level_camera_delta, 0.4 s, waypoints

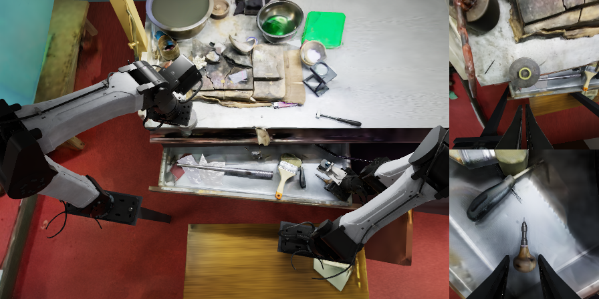R 389 963 172, -24 95 20, 64 0 77, 45. L -133 687 307, 4 99 16, 98 0 -22, 7. Camera 792, 0 95 30, 100 0 0

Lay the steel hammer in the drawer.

R497450498499498500501 L479503520510459503501
